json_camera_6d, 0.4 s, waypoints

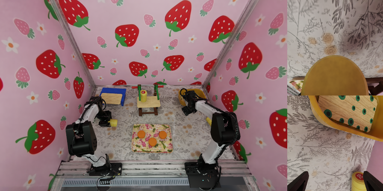R 395 116 957, 36 27 90, 85 -49 -19, 94. L -253 202 873, 24 58 78, -4 -80 60, 56. Camera 893, 0 -64 -77
{"right": {"position": [0.395, 0.116, 0.957], "rotation": [-0.384, -0.832, 0.401, 0.852, -0.486, -0.193], "gripper": 0.094}, "left": {"position": [-0.253, 0.202, 0.873], "rotation": [-0.969, 0.178, 0.168, -0.042, -0.796, 0.604], "gripper": 0.056}}

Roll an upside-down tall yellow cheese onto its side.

{"right": {"position": [0.449, 0.132, 0.944], "rotation": [-0.324, -0.711, 0.624, 0.868, -0.485, -0.103], "gripper": 0.095}, "left": {"position": [-0.244, 0.192, 0.903], "rotation": [-0.879, 0.394, 0.269, -0.153, -0.767, 0.623], "gripper": 0.042}}
